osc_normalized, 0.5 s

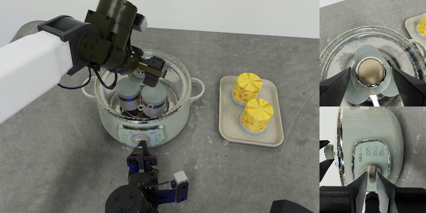R 340 70 89, 97 12 -21, -21 -4 -98, 13. L 489 87 185, 58 -25 -78, -39 -92 0, 65. Camera 73 6 605, 60 6 -80, 9 -100 0

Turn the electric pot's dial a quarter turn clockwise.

[-0.084, -0.020, 0.017, 0.011, -0.002, 0.002, 0.30, -0.014, 0.004, 0.175, 0.003, -0.002, 0.002, -0.49]
